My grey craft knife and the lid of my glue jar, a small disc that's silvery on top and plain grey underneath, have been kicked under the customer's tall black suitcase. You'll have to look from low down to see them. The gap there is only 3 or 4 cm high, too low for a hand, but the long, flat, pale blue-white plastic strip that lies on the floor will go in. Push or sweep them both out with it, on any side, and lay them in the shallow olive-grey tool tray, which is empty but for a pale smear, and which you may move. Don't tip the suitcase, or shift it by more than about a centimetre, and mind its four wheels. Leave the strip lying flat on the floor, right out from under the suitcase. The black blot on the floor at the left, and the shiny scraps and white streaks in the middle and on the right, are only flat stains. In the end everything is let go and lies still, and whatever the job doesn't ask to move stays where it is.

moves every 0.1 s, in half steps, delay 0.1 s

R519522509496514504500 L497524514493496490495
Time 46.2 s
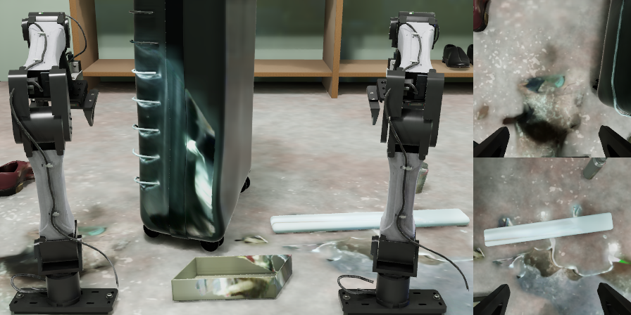C519 R590593577501588547600501497092 L407594579502589545600499496092

R535544520493530509500 L494548526487492481495
R533542520492528507500 L494546526489494481500
R542548527493534509500 L496556532486492475495
R548548531495540508500 L499554538488490471495
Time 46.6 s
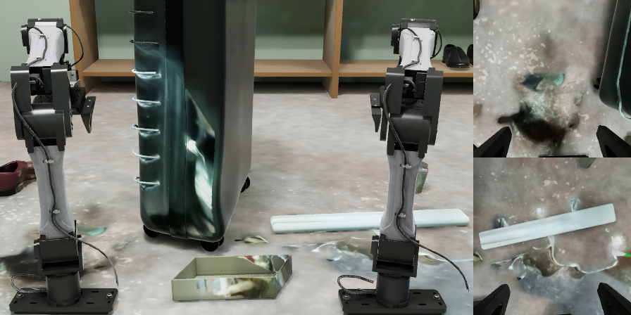C519 R592599578501591542599504488092 L405600582506592538600494498087

R542538525496536506500 L502540532492492474500
R546546527495538508500 L500550536490490473495
R550550531495542508500 L502554536490490469495
R544540523494536506500 L502542530492490474500
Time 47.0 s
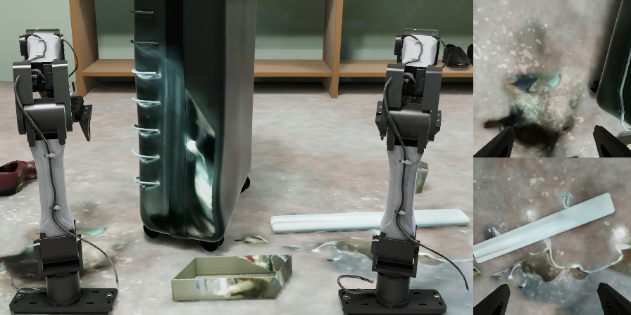C519 R598606581504593538596508472092 L404607587514594533599485503080

R546548527492540507500 L500552532488490471495
R550550527493544509500 L502556536488488467495
R544540521494536506500 L502544528490490473500
R548550521492540507500 L502550532488490471495
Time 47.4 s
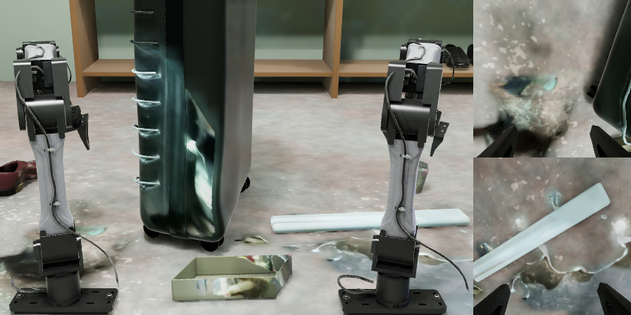C519 R604613585506594532589510455092 L403616591523594527596474509075

R550556523491542509500 L504552534486488467495
R558566528489550511500 L501566540483486461493
R564574530487554511500 L497570546481484461495
R548546523492540507500 L500536536490488471500
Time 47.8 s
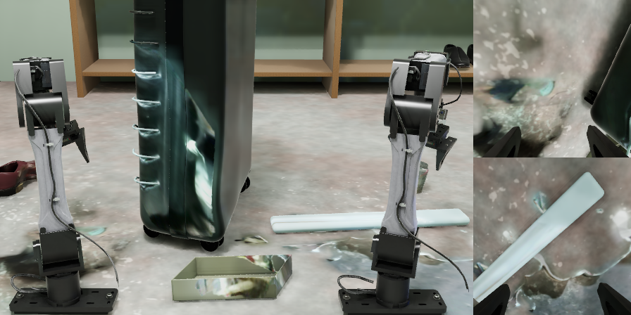C519 R611624588506597524577511438092 L402628596534592518591463517067

R548534525496540504500 L503528540494488470495
R554532530496544504500 L503528542492488468495
R548522527498536502500 L502524534492488472500
R552536527494540504500 L500540532488488469495
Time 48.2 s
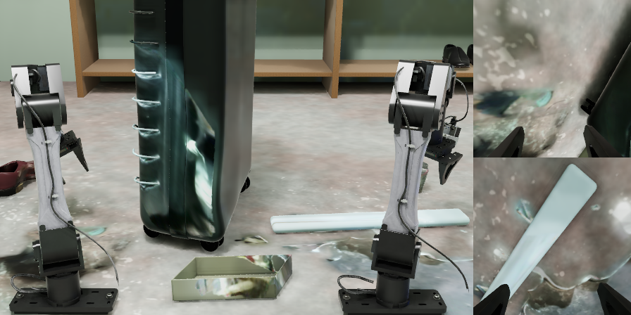C519 R616632592506598518564510424092 L400635602543589515586454523062

R552540525492544505500 L502544532486486465495
R546528523494536502500 L502528528490488471500
R549538519492540505500 L504536526484488469495
R551542521490544507500 L504538528482486465495
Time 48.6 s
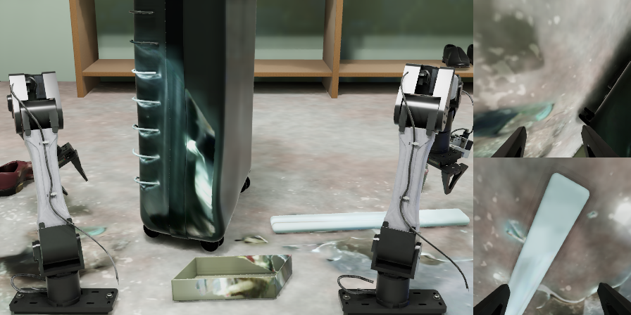C519 R622640595505599513550509414092 L399644607551585512580447530056

R545528517492536505500 L506526524486488469500
R541536511488536507500 L509530511482488469500
R535534508488534507500 L512524501482490473500
R537534510488536507500 L511520507484490473500
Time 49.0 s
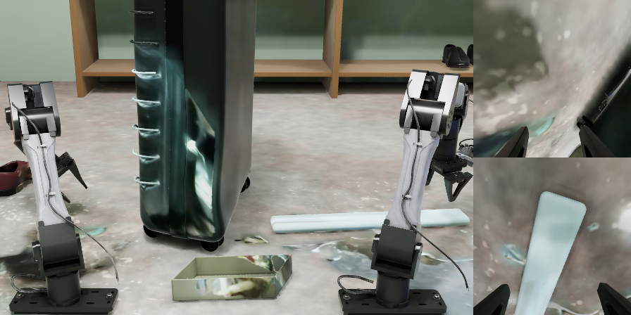C519 R629646600504599510535508407092 L398651612558581511574442534053

R524528494486528507500 L512514499484492477500
R517524487485524509500 L512510493487492479500
R515518485485522509500 L511504491487492483500
R515518487485520509500 L512504493489492483500
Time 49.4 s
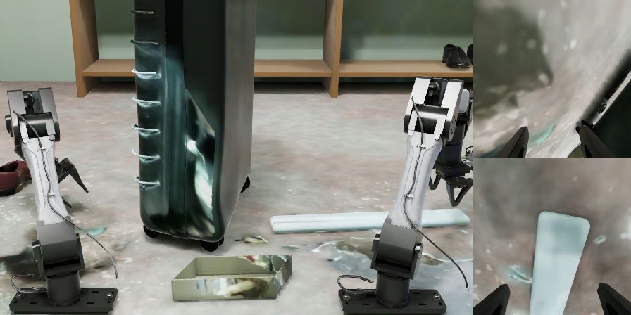C519 R633650604504600509523508403092 L398655614561579510571440537053

R511522481485520509500 L510506493489494485500
R507520478485518509500 L510508493489494485500
R505518480485516509500 L508508495491494485500
R507516482485516509500 L508506497491494487500
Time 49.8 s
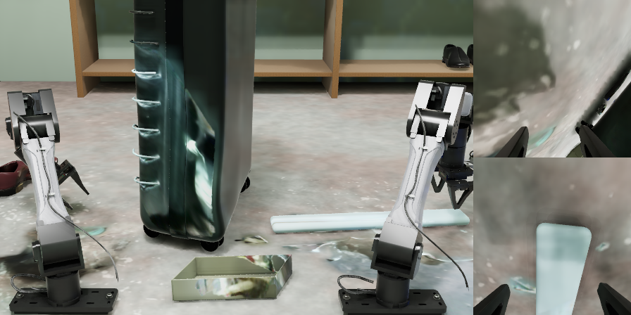C519 R636653605503600507516507402092 L398657614562578509570440538053

R507518482485514509500 L508506497493494486500
R503516478485512509500 L508504499493494486500
R498510474487510509500 L508500499493494486500
R496506474486508507500 L508500499493494486500
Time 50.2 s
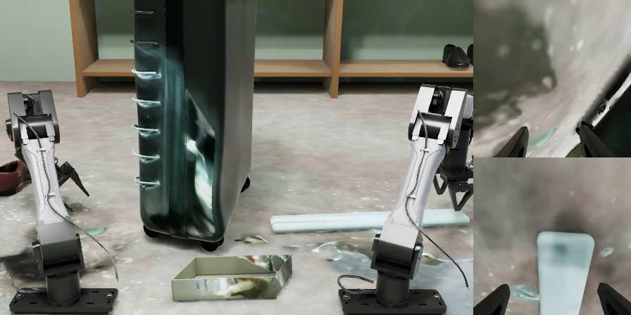C519 R637655606502600506512506401092 L398658614563578509570439539053

R494504474488506507500 L506498498493494488500
R494504476488504507500 L506498498493494488500
R494504476488504507500 L508498497495494488500
R495504478488504507500 L508498495493496488500
